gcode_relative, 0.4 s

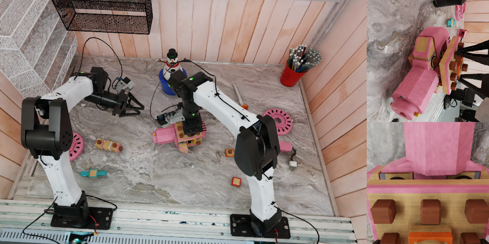R 326 -45 111, 2 4 -100, 97 26 3, 77. L 376 145 127, -2 -89 -45, -6 -45 89, 43. Camera -91 -30 853, 50 1 -86, 4 -100 2

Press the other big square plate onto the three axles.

T1 G91 G1 X-1.1 Y0.3 Z0.3 A0.0 B-0.3 C0.0 S63.7
T2 G91 G1 X0.0 Y0.0 Z0.0 A0.0 B0.0 C0.0 S42.8
